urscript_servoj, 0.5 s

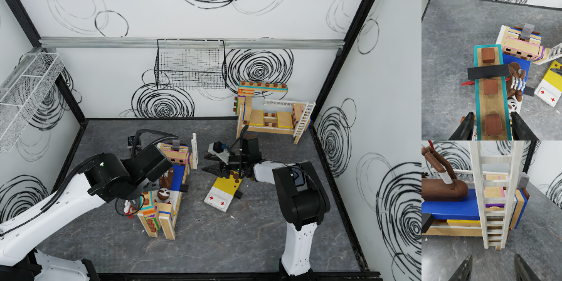R joints 15 111 59 17 -60 -34, 393 -50 128, 18 94 -29, 98 -17 6, 44. L joints -53 81 89 -78 -34 -57, 244 135 282, 62 10 -78, 16 -99 0, 41. Camera -131 -49 897, 64 -2 -77, -1 -100 1
servoj([0.2596, 1.9408, 1.0376, 0.3048, -1.0470, -0.5951]) # right
rq_move(130) # right
servoj([-0.9189, 1.4152, 1.5519, -1.3604, -0.5865, -0.9882]) # left
rq_move(137) # left

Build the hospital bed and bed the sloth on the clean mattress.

servoj([0.2562, 1.9401, 1.0531, 0.3184, -1.0710, -0.5921]) # right
servoj([-0.9239, 1.4316, 1.5770, -1.4705, -0.6560, -1.1821]) # left
rq_move(124) # left
